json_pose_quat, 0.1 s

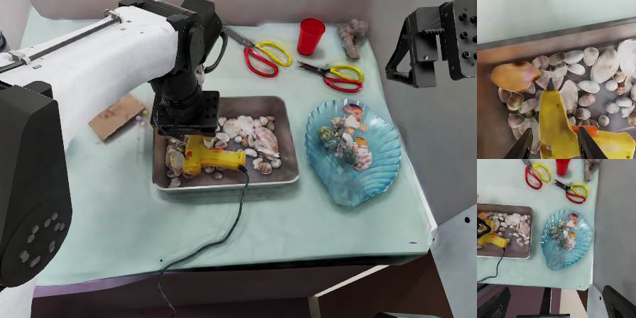R 278 -278 307, 46 -1 -89, -1 -100 1, 95. L 383 -21 53, 4 -14 -99, -22 -97 13, 47. Camera 56 -1 558, 47 -15 -87, -17 -98 8
{"right": {"position": [0.278, -0.278, 0.307], "rotation": [0.004, 0.972, -0.003, 0.235], "gripper": 0.095}, "left": {"position": [0.383, -0.021, 0.053], "rotation": [0.068, 0.991, -0.109, 0.026], "gripper": 0.047}}

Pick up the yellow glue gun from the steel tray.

{"left": {"position": [0.384, -0.019, 0.044], "rotation": [0.060, 0.992, -0.101, 0.036], "gripper": 0.046}}
